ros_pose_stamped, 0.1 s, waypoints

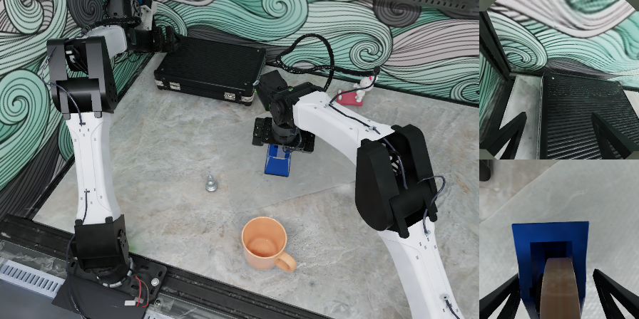R 411 53 35, 37 3 -93, 11 -99 1, 96. L 622 463 110, 81 -22 -54, -3 -94 33, 96. Camera -133 -1 703, 56 18 -81, 30 -95 0
right_pose: {position: {x: 0.4113, y: 0.0531, z: 0.0351}, orientation: {x: -0.980, y: -0.056, z: -0.189, w: 0.004}}
right_gripper: {position: 0.0959}
left_pose: {position: {x: 0.6219, y: 0.4629, z: 0.1101}, orientation: {x: 0.877, y: 0.061, z: 0.451, w: 0.157}}
left_gripper: {position: 0.0962}

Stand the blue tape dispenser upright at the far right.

right_pose: {position: {x: 0.4102, y: 0.0548, z: 0.0304}, orientation: {x: -0.980, y: -0.068, z: -0.185, w: 0.011}}
left_pose: {position: {x: 0.6214, y: 0.4627, z: 0.1094}, orientation: {x: 0.878, y: 0.055, z: 0.450, w: 0.155}}
